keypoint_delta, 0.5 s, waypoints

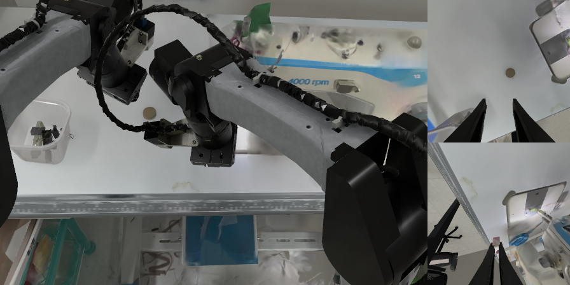R 64 588 335, 22 96 18, 9 -20 98, 9. L -117 588 456, 10 95 31, 88 6 -47, 43. Camera 691, 7 86 51, 100 -9 0

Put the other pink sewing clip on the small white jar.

R650499501507498493515502474 L534547516502504481488511474
